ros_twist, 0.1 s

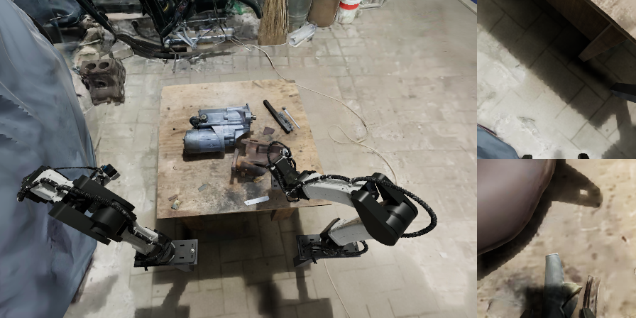R 264 -150 17, 57 -4 -82, -4 -100 3, 31. L 179 466 93, 30 -30 -91, -69 -72 1, 29. Camera -142 49 900, 48 -3 -87, -4 -100 1

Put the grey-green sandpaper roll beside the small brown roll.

right_twist: {linear: {x: 0.005, y: 0.000, z: 0.000}, angular: {x: -0.01, y: 0.03, z: 0.04}}
right_gripper: {position: 0.030}
left_twist: {linear: {x: 0.000, y: 0.000, z: 0.000}, angular: {x: 0.00, y: 0.00, z: 0.00}}
left_gripper: {position: 0.028}
